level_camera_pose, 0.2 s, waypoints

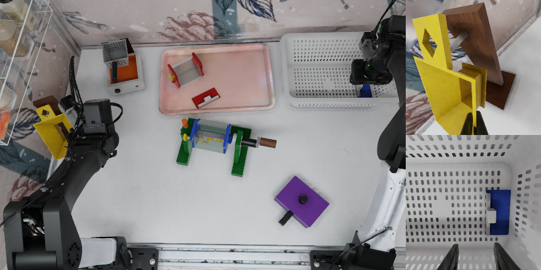R 415 820 530, 0 96 29, 100 1 -4, 41. L -432 758 355, -77 51 38, 59 36 72, 2. Camera 905, -8 91 40, 100 8 0
R604705382500596529600501496041 L392689339423551538559536572002

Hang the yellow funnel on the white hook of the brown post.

R604705382500596529600501496040 L391694340422549539560536572000
